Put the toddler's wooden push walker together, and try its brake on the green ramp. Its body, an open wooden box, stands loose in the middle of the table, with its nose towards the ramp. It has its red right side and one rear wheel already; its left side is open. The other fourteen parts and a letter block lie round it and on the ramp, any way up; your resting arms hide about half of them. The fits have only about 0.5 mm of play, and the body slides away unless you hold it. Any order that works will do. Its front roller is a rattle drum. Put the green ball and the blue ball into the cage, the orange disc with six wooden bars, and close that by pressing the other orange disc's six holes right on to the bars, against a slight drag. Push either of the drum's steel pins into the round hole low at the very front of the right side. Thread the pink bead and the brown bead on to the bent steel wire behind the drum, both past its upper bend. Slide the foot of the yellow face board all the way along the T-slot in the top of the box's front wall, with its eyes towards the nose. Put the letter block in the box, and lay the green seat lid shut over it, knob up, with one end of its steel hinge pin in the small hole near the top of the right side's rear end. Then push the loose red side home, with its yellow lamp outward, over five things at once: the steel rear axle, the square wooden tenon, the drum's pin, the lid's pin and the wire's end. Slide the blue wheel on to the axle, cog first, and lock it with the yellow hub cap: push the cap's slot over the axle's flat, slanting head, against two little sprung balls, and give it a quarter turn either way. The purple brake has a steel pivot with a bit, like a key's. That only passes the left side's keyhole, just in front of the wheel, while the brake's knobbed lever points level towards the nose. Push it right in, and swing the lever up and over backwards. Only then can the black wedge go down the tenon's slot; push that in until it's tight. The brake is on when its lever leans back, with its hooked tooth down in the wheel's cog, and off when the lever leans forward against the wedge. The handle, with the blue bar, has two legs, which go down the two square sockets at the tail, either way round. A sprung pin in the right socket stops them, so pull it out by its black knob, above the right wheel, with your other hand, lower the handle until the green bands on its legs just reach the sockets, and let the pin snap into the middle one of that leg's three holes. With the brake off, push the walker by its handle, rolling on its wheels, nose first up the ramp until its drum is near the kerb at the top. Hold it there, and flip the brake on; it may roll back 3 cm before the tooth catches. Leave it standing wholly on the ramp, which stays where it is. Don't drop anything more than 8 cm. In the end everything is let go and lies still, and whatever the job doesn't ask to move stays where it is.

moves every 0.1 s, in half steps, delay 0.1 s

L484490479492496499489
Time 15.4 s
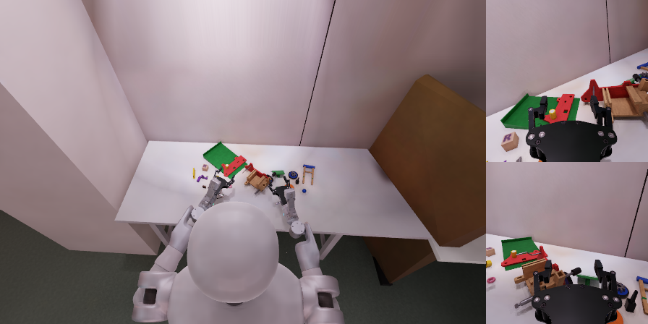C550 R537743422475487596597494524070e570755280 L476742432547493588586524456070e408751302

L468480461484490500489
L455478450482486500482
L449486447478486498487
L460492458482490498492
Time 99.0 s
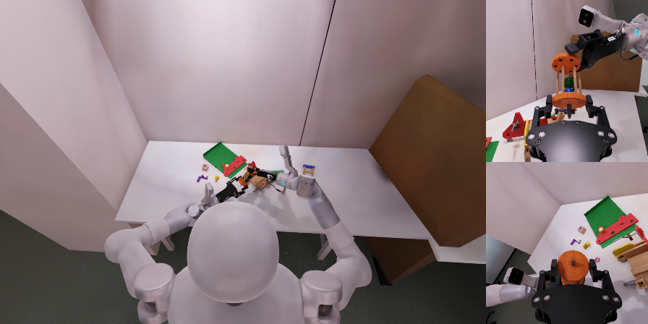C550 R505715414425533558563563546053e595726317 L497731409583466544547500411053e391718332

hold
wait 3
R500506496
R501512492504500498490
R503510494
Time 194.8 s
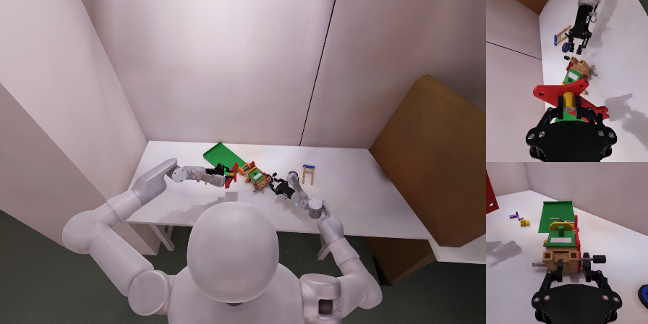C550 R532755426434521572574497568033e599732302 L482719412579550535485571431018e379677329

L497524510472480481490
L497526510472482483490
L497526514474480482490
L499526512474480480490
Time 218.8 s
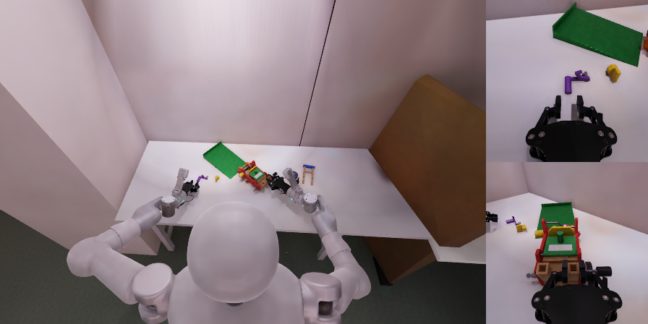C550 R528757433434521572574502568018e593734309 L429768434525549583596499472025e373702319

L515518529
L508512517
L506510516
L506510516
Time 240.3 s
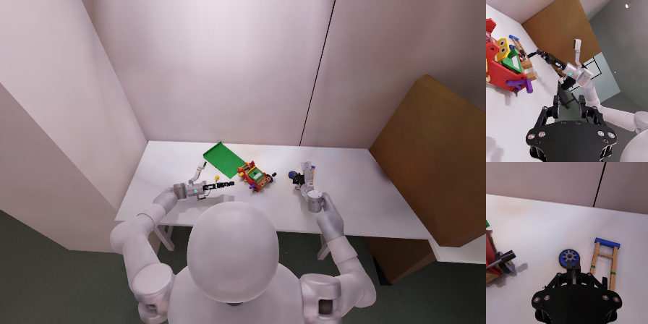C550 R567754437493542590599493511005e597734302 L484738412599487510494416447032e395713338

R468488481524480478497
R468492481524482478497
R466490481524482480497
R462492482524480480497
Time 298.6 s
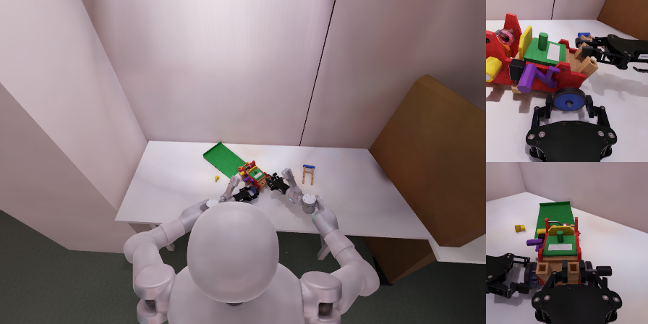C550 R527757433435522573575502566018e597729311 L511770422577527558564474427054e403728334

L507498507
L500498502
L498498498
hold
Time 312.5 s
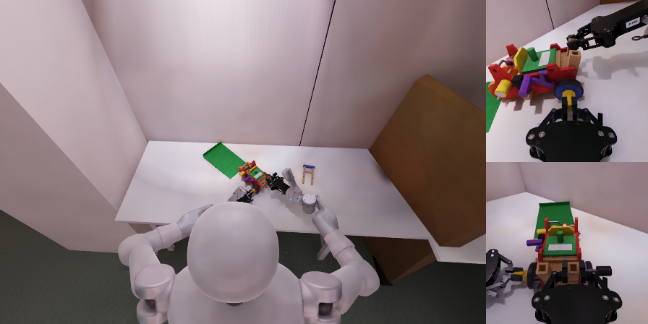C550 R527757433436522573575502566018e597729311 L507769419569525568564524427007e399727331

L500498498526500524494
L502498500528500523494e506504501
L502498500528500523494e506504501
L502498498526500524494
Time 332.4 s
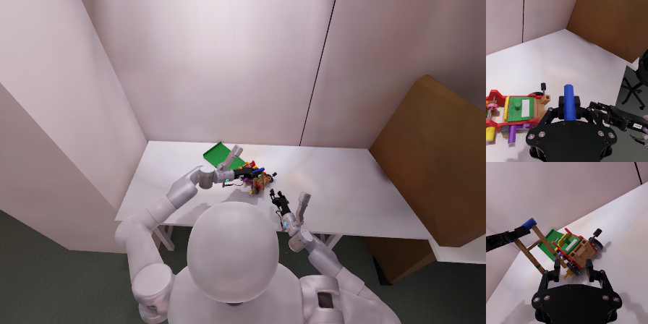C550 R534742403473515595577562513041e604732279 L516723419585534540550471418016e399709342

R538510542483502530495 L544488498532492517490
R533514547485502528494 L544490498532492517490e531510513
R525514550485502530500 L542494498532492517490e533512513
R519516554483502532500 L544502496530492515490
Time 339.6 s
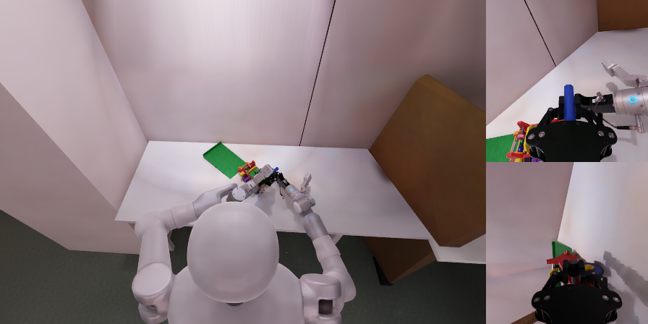C550 R537760442458529586520595477017e584742308 L532729422567524570563530429016e414713348

L496512502
L498506502
L498504502
hold
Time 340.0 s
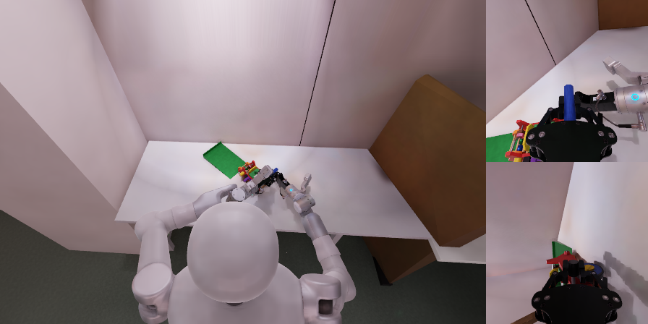C550 R537760442458529586520595477017e584741308 L532730423567525570563530429016e414714347

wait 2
R507502507
R513502513
R511500511 L498508502
R504500504 L496514502
L496518504
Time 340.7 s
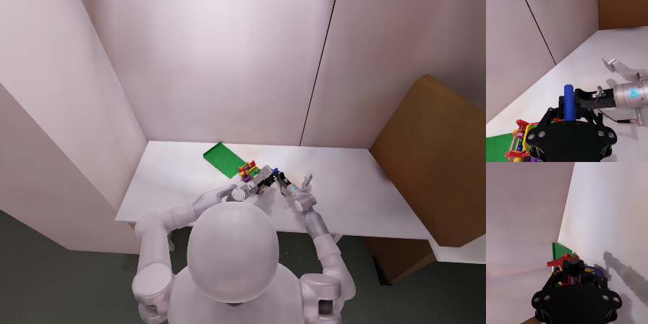C550 R538760444458529586520595478017e584741309 L532731423567524570564530429016e414714347

L496518502
L496516502
L496516502
L496514502
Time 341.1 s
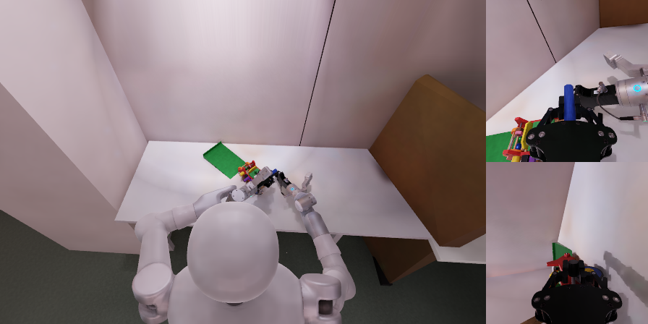C550 R538760444458529586520595478017e584741309 L531734424567524570564530429016e414715347

L498508500
hold
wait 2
R498500498 L498504500
R496500496 L498506500
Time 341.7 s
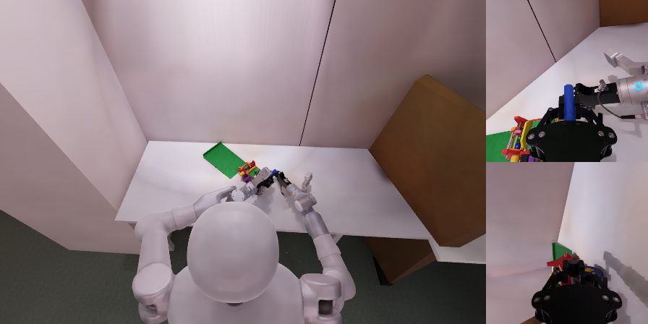C550 R538760444458529586520595477017e584741309 L531735424567524570564530429016e414715347

R496500496500500500514 L500504500
R496500496500500500513
R496502498500498500509
R494508497
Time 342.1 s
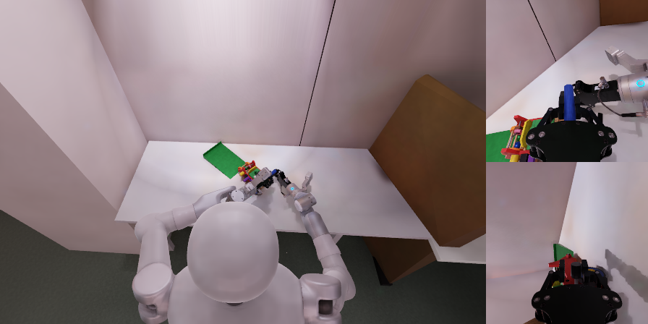C550 R539759444459529586520596478028e584741309 L531736424567525570564530429016e414716346

R494508497
R493506495
R493506495
R496506496
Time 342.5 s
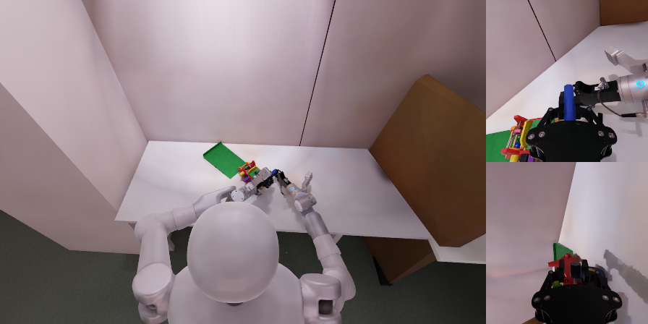C550 R538760444458529586520595478028e584741309 L531736424567525570564530429016e414716346

R498504498
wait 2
L500502500
L498506500
L498508502
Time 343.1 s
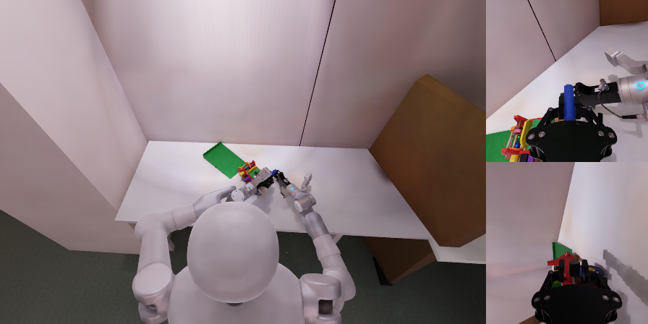C550 R538760443458529586520595478028e584741309 L531736424567525570564530429016e414716346

L498510502
L498506502
L500504500
L500504498
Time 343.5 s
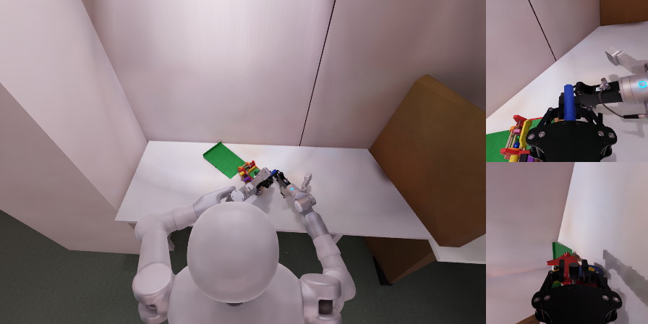C550 R538760443458529586520595478028e584741308 L531737425567524570564530429016e414716346

L500504498
L500504498
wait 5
R512492479 L500502500500500500514
R524484455 L500502500500500500510
R537476448507498489507 L498500500500500500507
R540472452514492481507 L498490504
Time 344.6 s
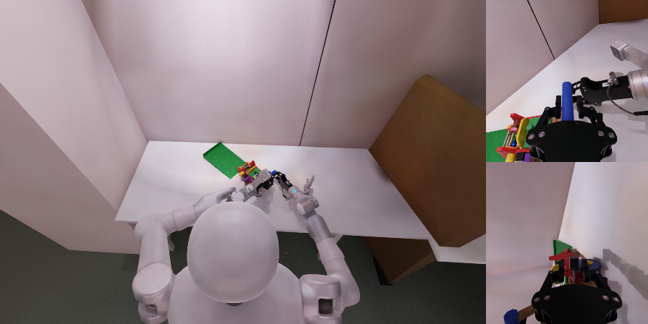C550 R540758438457529586521595479029e588741304 L531739424567525570563530429025e413716346

R540466454520488474510 L483484488
R542466456519488472506 L469480469
R536468458519486472509 L469486473
R532468461521486472506 L478492482
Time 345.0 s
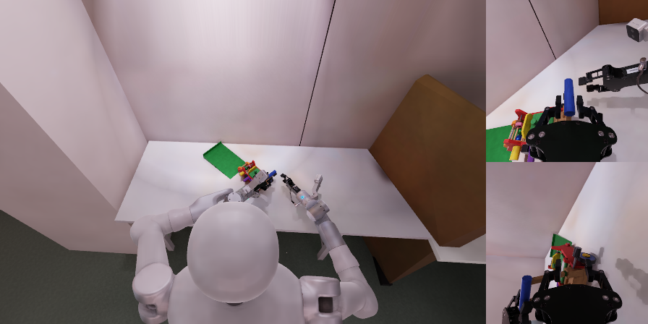C550 R547751429455525586539592494041e598736295 L527736421567525570563530429025e409716345

R525470463521486472509 L477498492
R521472466519486470506 L474502497502498502500
R515474470519486470509 L474504499
R511474473521486472507 L480504498502500502500
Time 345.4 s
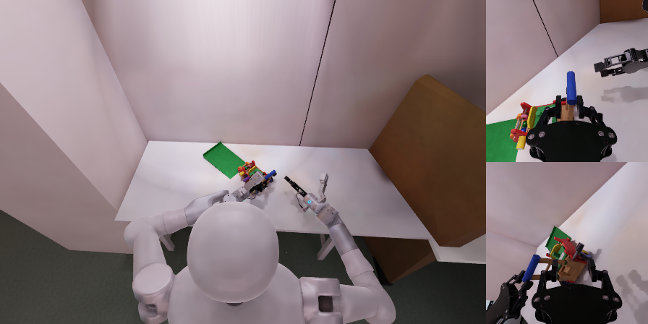C550 R552745422450522584557581512051e606729289 L522736419566525571564531429025e405715343

R504478476521486472509 L478504502504500502500
R502480480521488472506 L478504502
R494482482521486472509 L458510504504498504500
R488484485519486472506 L438516506505498506500
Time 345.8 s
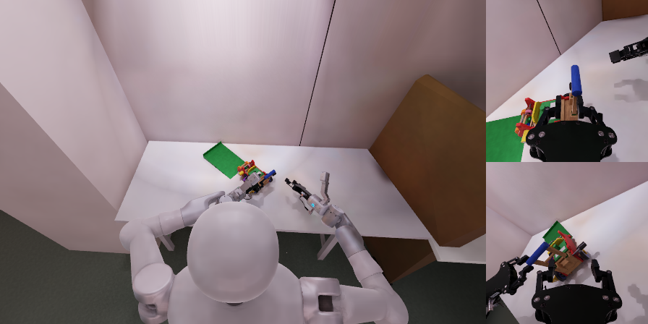C550 R552741417446519582570565531061e610723286 L517737420565524572564534430025e401715341

R487486491518488476507 L429520511505498506500
R485486495516490480500 L427518515507496505500
R485490495514492483500 L429518517507496507500
R482488498514490483500 L432518521505498506500
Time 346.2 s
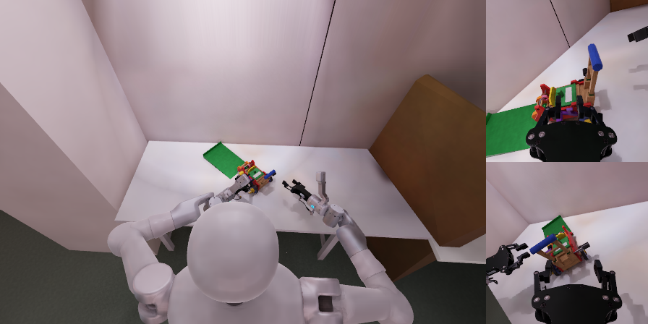C550 R549739415443519580577546544069e612720287 L502741423563524574563540434025e392713335

R480490500514490483500 L432518525507498505500e469500473
R480490502514490483500 L428520529507496507500e473502472
R476494502514490483500 L431520531505496506500
R475494507516492482500 L431516535505496506500
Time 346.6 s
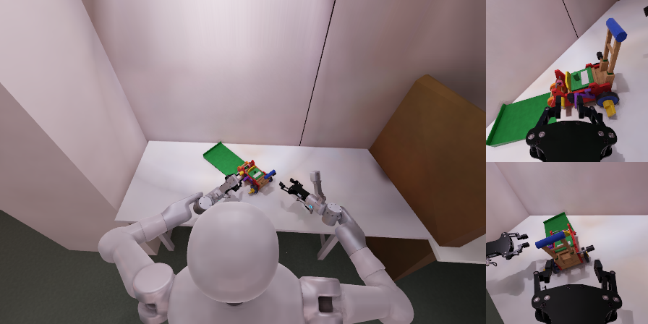C550 R546739414440520577578532553069e612720288 L490745427561524575562545435025e387712331

R471494507516492482500 L431518537507496505500
R469496507514490483500 L435518538507498505500
R467496509514490483500 L435520538505498506500
R467496511514490483500 L436518540505496506500
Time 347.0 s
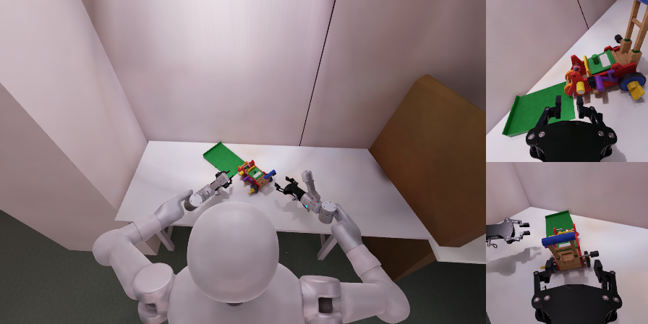C550 R540739415437520575578515561069e611721291 L477748434559523577561549438025e384711329

R469496511513492487500 L438516544507496505500
R473496511511494489500e486516517 L442514548507496505500
R475498509509494489500 L445514550507496505500
R486496505506496495500 L471506529
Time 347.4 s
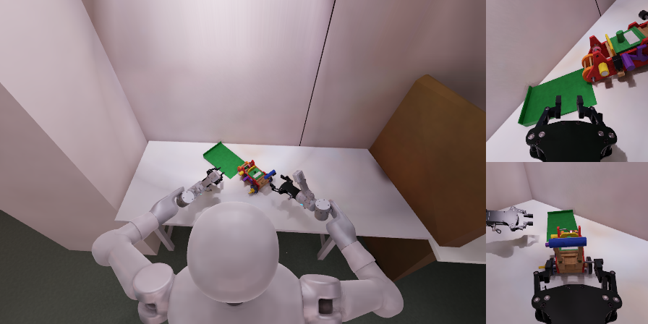C550 R534740417435521573575502566069e609723295 L465752443557522579561554442025e384711329

R496494504 L471508531504500504500
R500496502 L469508537504500504500
R498496500 L462508542505498506500
L475504531
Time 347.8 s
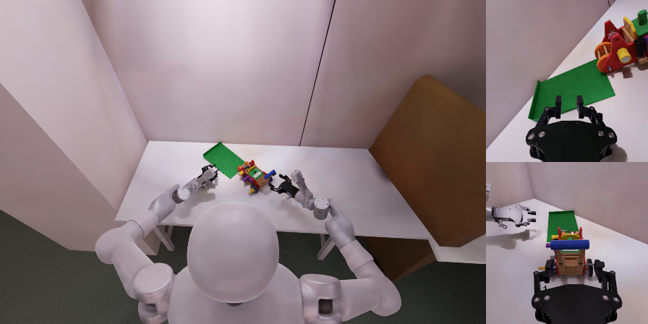C550 R533739418435521573575500567069e608723296 L458754450555522580560557444025e386712331

L484502522504498502500e511510505
L488502517e510512503
L491504515
L490504517502500502500
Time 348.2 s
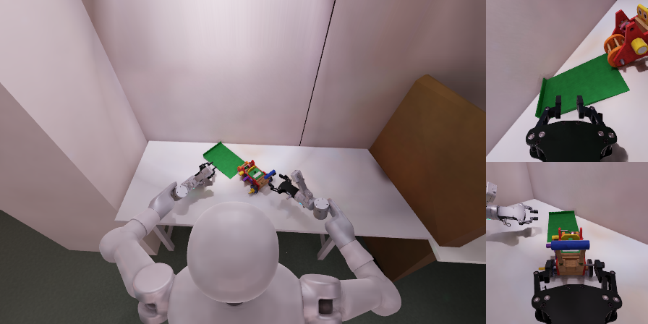C550 R533739418435521573574500567069e608723296 L454755454554521581559559445025e388713332

L493500515
L493498513
L493498513
L493498513502500502500
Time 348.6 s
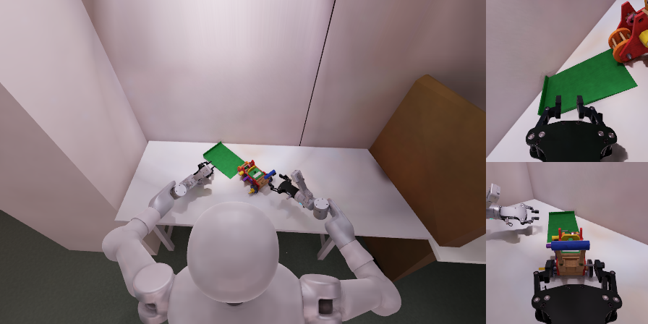C550 R533739418435521573574500567069e608723296 L452757457554521581559560446025e390714333

L495496511
L499496506
L502496504
L504496502
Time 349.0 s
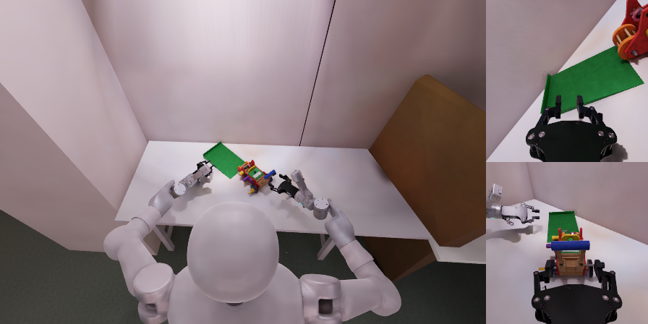C550 R533739418435521573574500567069e608723296 L450757458553521582559560446025e391714334

L504496502
L502496500
L504496500
L502496500
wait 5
R487504513
R476506522
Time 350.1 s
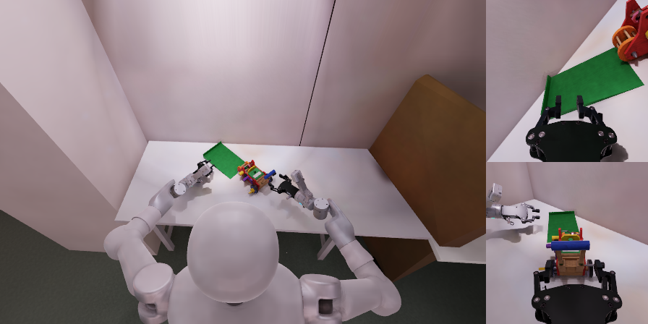C550 R533739418435521573575500567069e607724297 L451756458554521582558561446025e391714334

R478506520
R483504516
R485504515
R487504513
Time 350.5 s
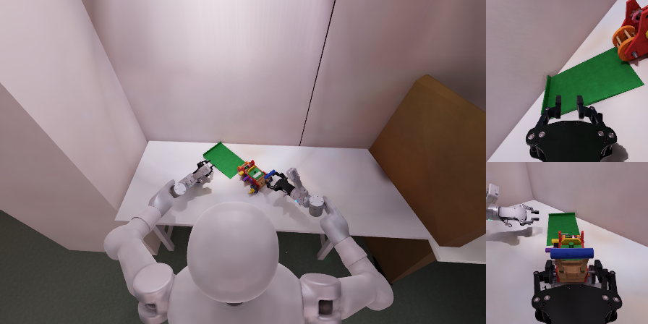C550 R528740422435520573574500567069e604726301 L451756458554521582558561446025e391714334

R489504511
R491506509
R491506509
R491506511
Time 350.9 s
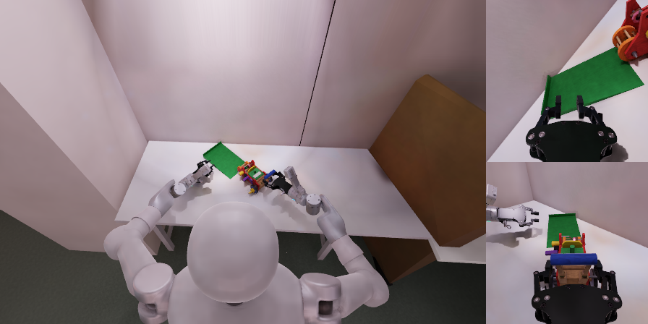C550 R526740424435520573574500567069e602727303 L451756458554521582558561446025e391714334

R493504509
R496504504500502500495
R500504502500502500495
R500504498498500500490
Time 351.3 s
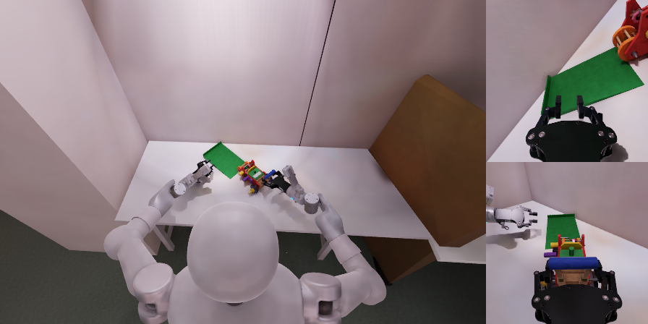C550 R525741425435520574575500566067e601728304 L451756458554521582558561446025e391714334

R500502498498500500490
R500502500498500500490
R502502500500500500490
R502502500500500500490
